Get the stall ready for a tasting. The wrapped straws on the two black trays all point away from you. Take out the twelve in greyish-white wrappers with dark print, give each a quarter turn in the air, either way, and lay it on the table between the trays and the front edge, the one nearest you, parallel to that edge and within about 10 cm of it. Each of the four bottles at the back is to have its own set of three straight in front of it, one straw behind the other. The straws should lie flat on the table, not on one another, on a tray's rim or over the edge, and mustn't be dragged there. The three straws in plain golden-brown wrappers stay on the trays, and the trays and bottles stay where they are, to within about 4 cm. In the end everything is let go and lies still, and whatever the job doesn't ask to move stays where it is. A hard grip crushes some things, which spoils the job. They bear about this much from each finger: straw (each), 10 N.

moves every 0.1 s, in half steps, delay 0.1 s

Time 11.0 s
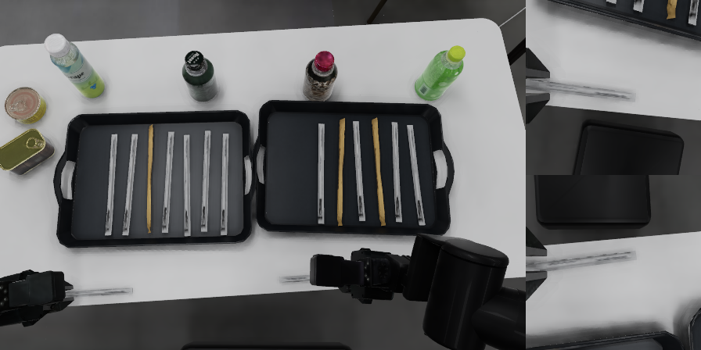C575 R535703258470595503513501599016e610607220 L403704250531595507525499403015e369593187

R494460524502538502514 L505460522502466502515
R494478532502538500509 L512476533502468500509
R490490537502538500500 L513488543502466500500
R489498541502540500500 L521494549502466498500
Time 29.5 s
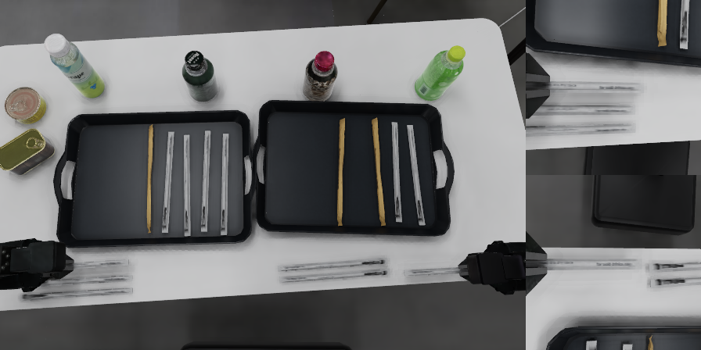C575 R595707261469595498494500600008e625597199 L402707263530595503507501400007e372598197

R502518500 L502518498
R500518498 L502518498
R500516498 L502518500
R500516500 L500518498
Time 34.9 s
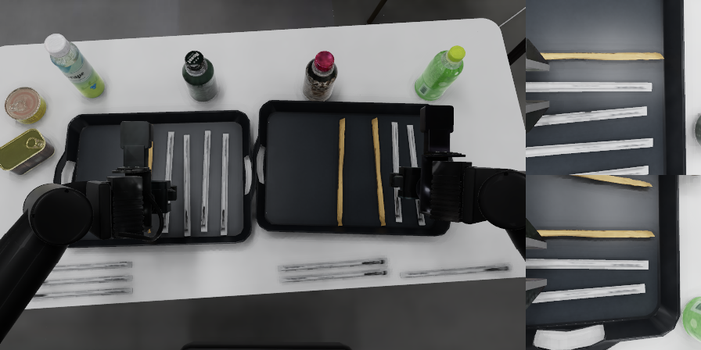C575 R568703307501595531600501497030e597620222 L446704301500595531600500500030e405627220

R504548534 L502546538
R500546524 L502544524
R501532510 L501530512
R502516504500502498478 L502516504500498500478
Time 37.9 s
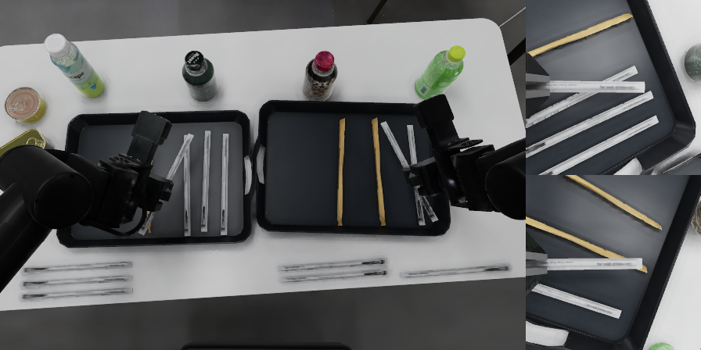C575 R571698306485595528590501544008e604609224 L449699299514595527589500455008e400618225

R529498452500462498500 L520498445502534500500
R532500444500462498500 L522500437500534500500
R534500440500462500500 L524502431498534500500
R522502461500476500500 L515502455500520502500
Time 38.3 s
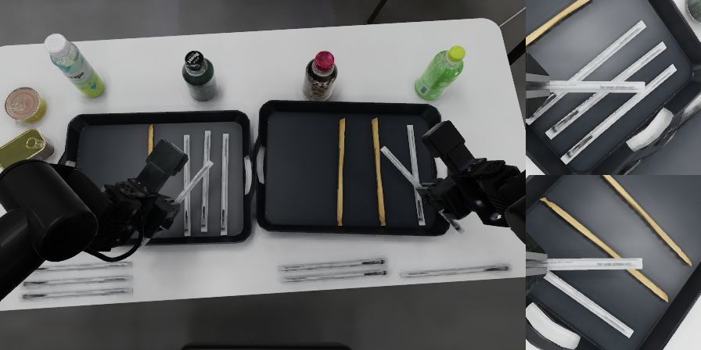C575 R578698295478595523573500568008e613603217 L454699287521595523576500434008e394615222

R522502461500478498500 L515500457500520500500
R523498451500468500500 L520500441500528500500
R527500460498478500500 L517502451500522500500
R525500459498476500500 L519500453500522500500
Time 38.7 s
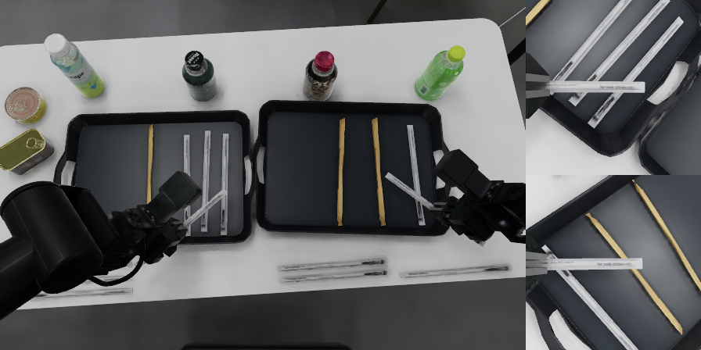C575 R583699287475595519561500579008e619599210 L458699278524595520564500423008e391614219

R529498450500466500500 L520500441500528500500
R529502460500478498500 L517500453500522500500
R523502459500476498500 L515500455500522500500
R525500447500464500500 L522498445500530500500
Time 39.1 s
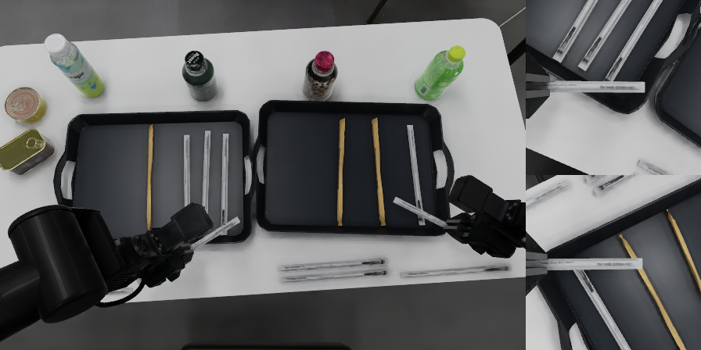C575 R587698279472595514542499591008e623596204 L461699268527595516550500413008e388612218

R536508444498462500500 L524502439498534500500
R531512450498462500500 L520506445500536500500
R526518462498464498500 L513514459500536500500
R524522469498464498500 L510520465500534500500
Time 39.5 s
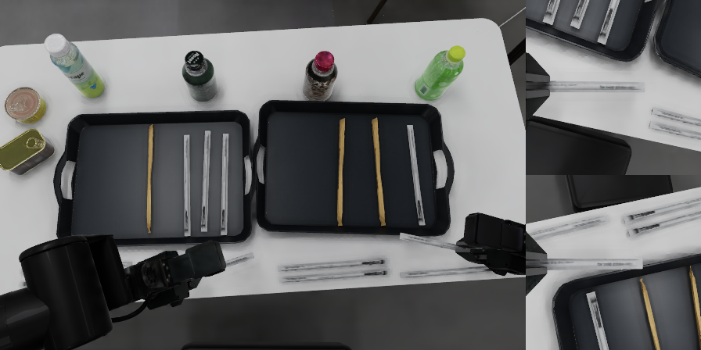C575 R593700269469595505515500599008e625595200 L466701256531595508526500403008e387610217

R513532483500468500500 L505528482500528502500
R506538492500476500500 L503534490498522502500
R504536494498480498500 L500532498500518500500
R504522498498488498500 L500520498500510500500e504510498
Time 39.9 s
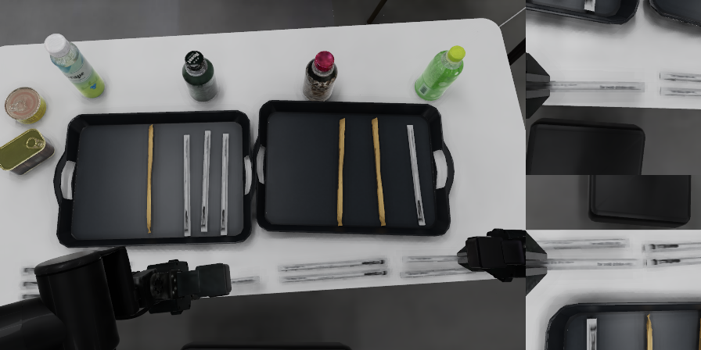C575 R594706266469595499494499600008e624598201 L466707254531595503508500400008e388610219

R504518500e492520503 L500516500
R502518500e494518500 L504516500
R500518500 L502516500
R500516500 L502516500
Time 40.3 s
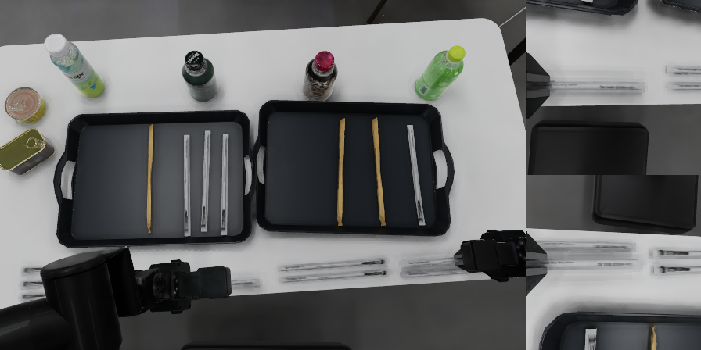C575 R595710266469595498493500600008e622601203 L466710254531595502507500400008e389612218

R502516502 L502516498
R502516500 L502516500
R502512500 L502514500
R502506500 L502508500
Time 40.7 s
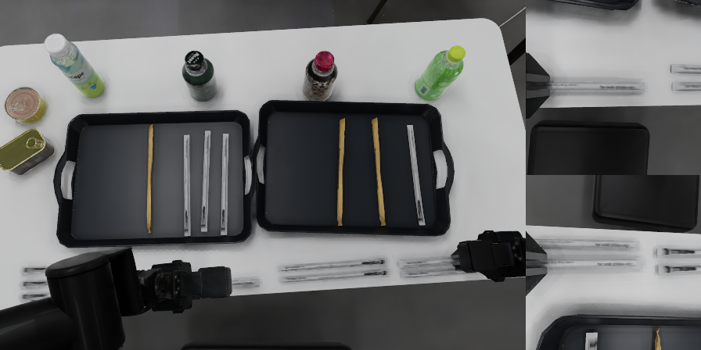C575 R595712266469595498493500600008e621602204 L466713254531595502507500400008e389613218

hold
hold
hold
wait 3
R500500500500500500509 L500498500500500500509
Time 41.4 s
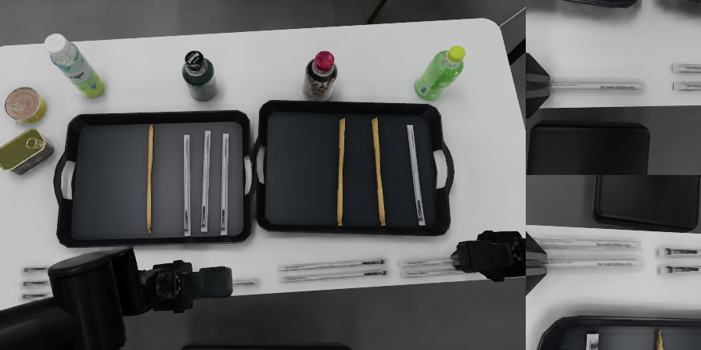C575 R595712266469595498493500600008e621602204 L466713254531595502507500400008e390613219

R500500500500500500509 L500498500500500500509
R500482500500508500506 L500482500500494500506
R500464500500516500500 L500464500500486500500
R498446506502528500500 L500446506502474500500
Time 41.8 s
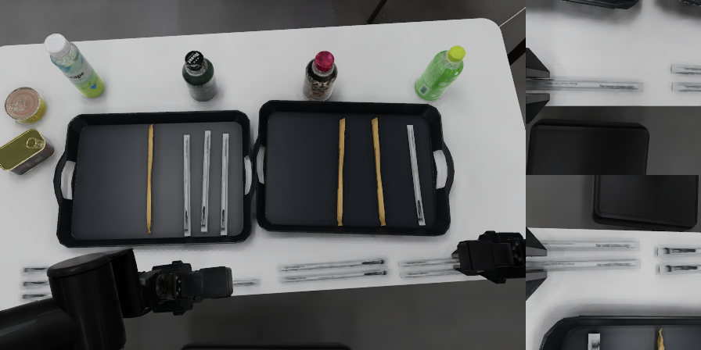C575 R595710266469595499499501600016e623600202 L466710253530595503512500401016e389613218

R495436510502534500500 L499438508502466500500
R491446513500536502515 L499446516500464498515
R489458519502536502515 L497460522500464498515
R485478523502536500509 L494480530500464500509
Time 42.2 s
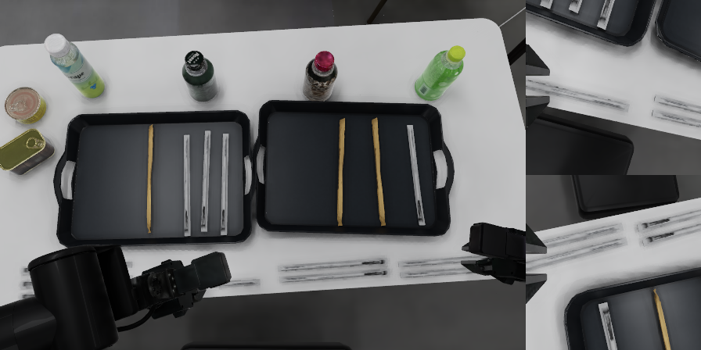C575 R594700268470595508526500597028e626595198 L465700256528595512538500407028e388614215

R484490529500536500500 L496494534500464498500
R478494535500536500500 L493500540500462498500
R478494539502536500500 L491500542500462500500
R475494541502536502500 L493498548500464500500
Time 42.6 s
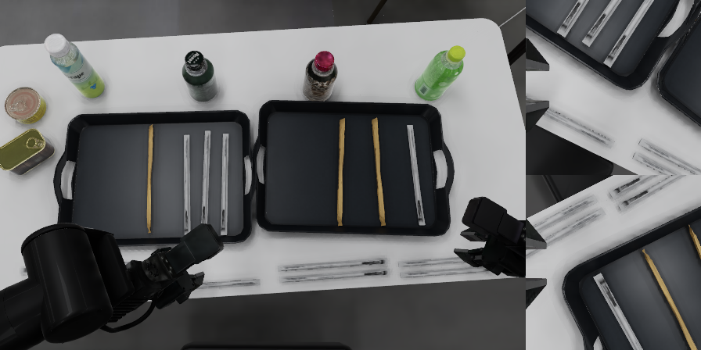C575 R591699274474595516552500585030e624596200 L464699264524595519561501421029e391619214

R477494543500536502500 L491498550500464498500
R479496545500536500500 L489500553500462498500
R479496549500536500500 L491500552500462498500
R477496547500536500500 L493500552500464498500
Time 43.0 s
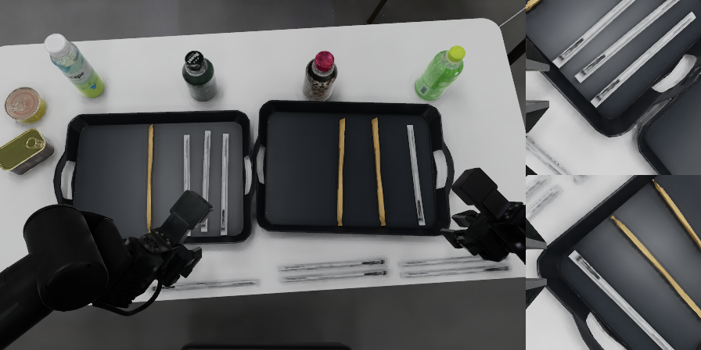C575 R586699283479595522573500568030e621600206 L462699274518595525580501440029e395623214

R477498545502538500500e472536524 L491502552498464498500
R479500541500536500500e471540522 L491502550498464498500
R480502535500534502500 L491502546500466500500
R489500523500522502500 L496502528500478500500
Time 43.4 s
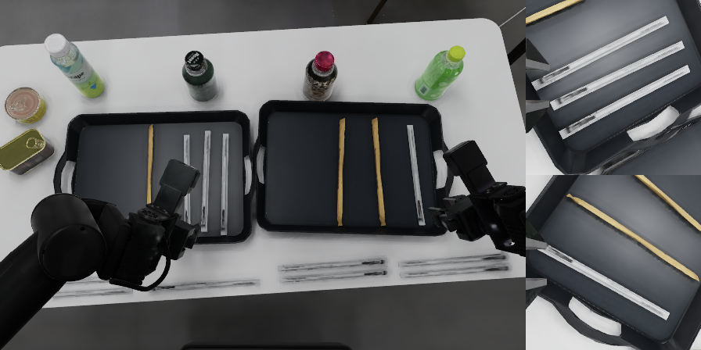C575 R582699292486595528589499546030e616606211 L459700284511595529593501463029e400627215

R493502518500520502500 L499502522500480498500
R493502520500524500500 L496500524500478498500
R489502517500522502500 L497500520500478498500
R493500510500514502500 L499500514500486500500
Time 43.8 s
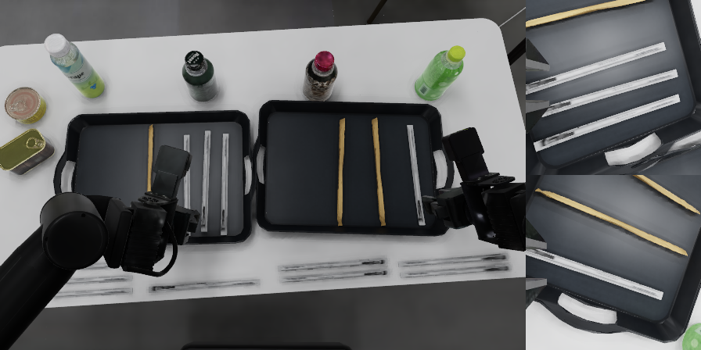C575 R580699295490595530595500532030e612610213 L458700289507595531597500477029e403629216

R496500508500514500500 L499502510500486500500
R493500512500518500500 L499500514500482498500
R491500511500520502500 L497500514500480498500
R495500510500518502500 L497500512500484500500
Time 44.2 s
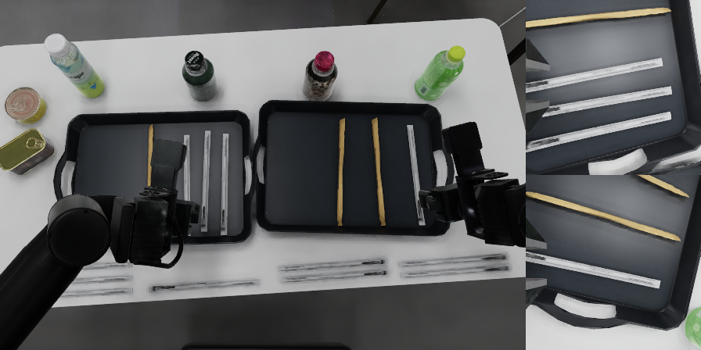C575 R579700297494595531598499520030e610613214 L458700291503595531599501489029e405631215

R496500508500524502500 L499500508500478498500
R496500508500532502500 L499500510500468498500
R496502504500520502500 L502502502498480498500
L504502498
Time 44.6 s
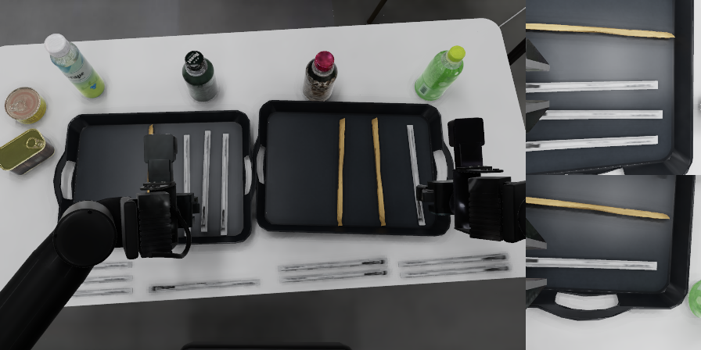C575 R579700299499595532600500503030e608615215 L458700293498595531600500505029e408633215

hold
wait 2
R498512528 L498510530
R499524554 L496524556
R497514540 L497514544
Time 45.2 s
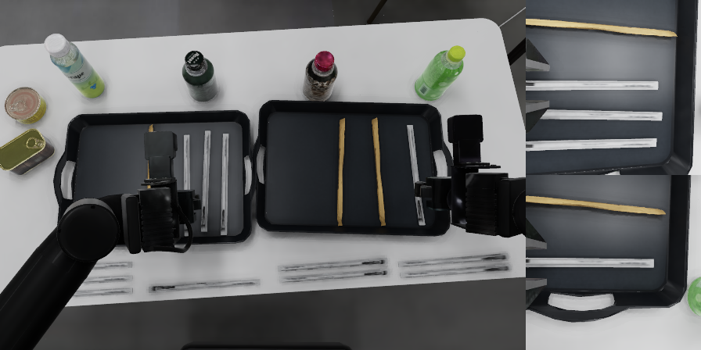C575 R578703304499595532600501503030e604617218 L457704298499595531600500506029e410633217

R500526530498502500500 L500524534
R500546534 L500546538
R496544524 L498544524
R501532512 L501530512
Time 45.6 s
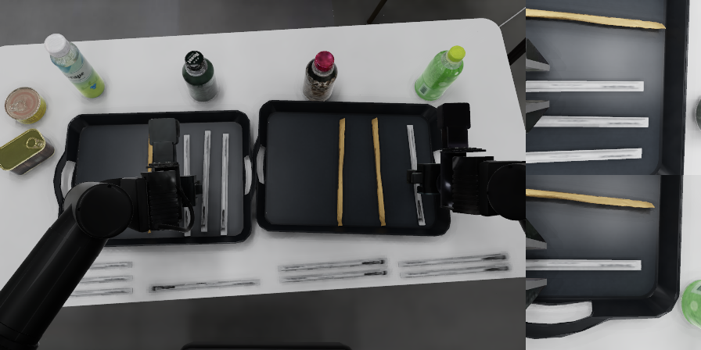C575 R578710310498595531600501502030e597618224 L456711304499595531600500506029e415631222

R504518504500502498478 L502516504500498500478
R500504500500500498478 L502504502500498500478
R500498500500500500487 L502498502500500500487
hold
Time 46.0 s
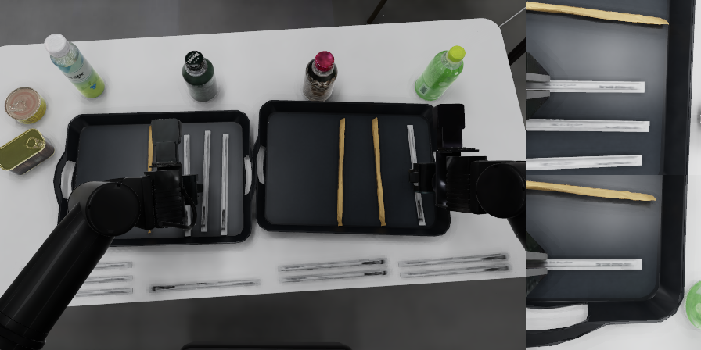C575 R578712310499595531600500502008e595618226 L457713305498595531600500506008e416631223

hold
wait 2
R500484500 L500484500
R500468500 L500468500
R500452502502490500500 L498450502502510500500
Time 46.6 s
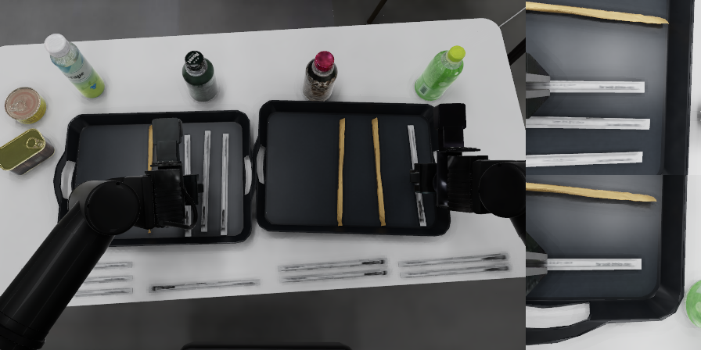C575 R578709310500595530600500501008e597617225 L457710304498595530600500506008e415630224

R500442502502478500500 L496442502502520500500
R502444498502468500500 L496444500502530500500
R504452494502462500500 L498452496502536500500
R504474496500478498500 L496474498502522502500e486488503
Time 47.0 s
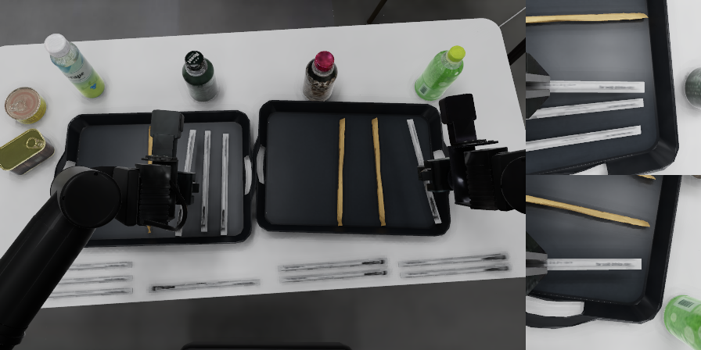C575 R579699309492595530597501522008e602612224 L458700303505595530599499485008e411627225

R500490500 L494490504e498502498
R496500500
hold
hold
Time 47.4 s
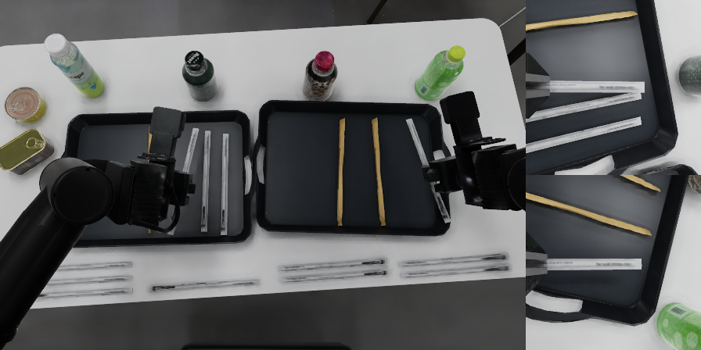C575 R579698309492595530597500524008e604610224 L457698303505595530598500482008e410626225

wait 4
R500500496500484500500 L502500494500514500500
R503500490500468500500 L505500488500530500500
R511500481502462500500 L499498480502536502500
R514500473502462498500 L500496474502536502500
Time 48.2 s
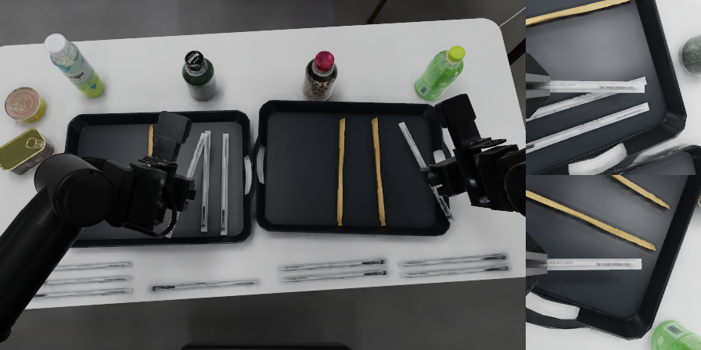C575 R579698307486595528590501543008e606608223 L459699300511595529594499466008e407624225

R518502463500462498500 L502498462500536502500
R517500459500462500500 L505498454500536502500
R523502451500464498500 L505500446502536502500
R523502447500464498500 L506500442502536502500
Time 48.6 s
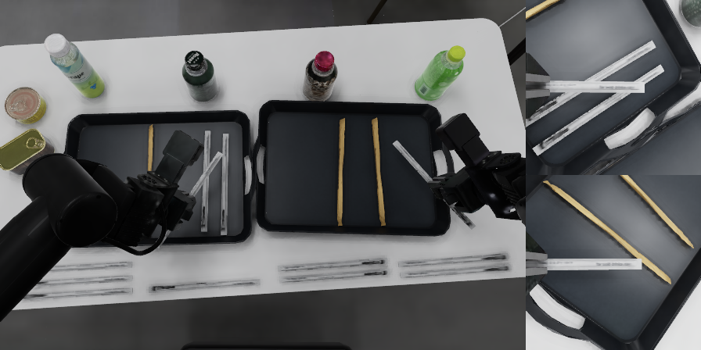C575 R583698299479595524575500566008e613603217 L461699291518595525581500442008e401620224

R524502443498462500500 L508502438500536500500
R526502442498462500500 L508500436500536500500
R526504444500464500500 L506500436500536502500
R526504444500464500500 L508500436500538502500
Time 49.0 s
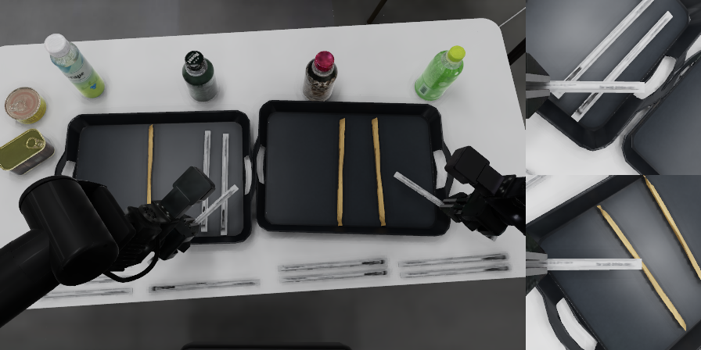C575 R587698288473595517553500585008e619599210 L463699278525595519563499422008e395617221

R524504443500464500500 L508500440500538502500
R523504445498464500500 L508502442500536502500
R521508451498464500500 L505504450502536500500
R521510457500464500500 L505508454500536500500
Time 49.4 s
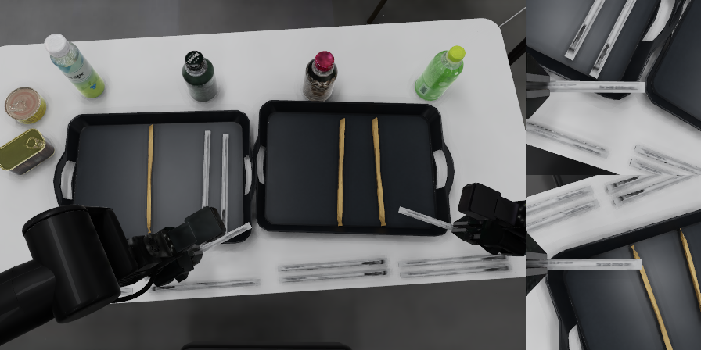C575 R591698278469595509527500596008e623596204 L466699267529595513539500408008e391612220

R518518465500464498500 L500514462500536502500
R516524473500464498500 L502520470500536502500
R509534485498470500500 L497532482500530502500
R506538492498478500500 L496536494500522502500
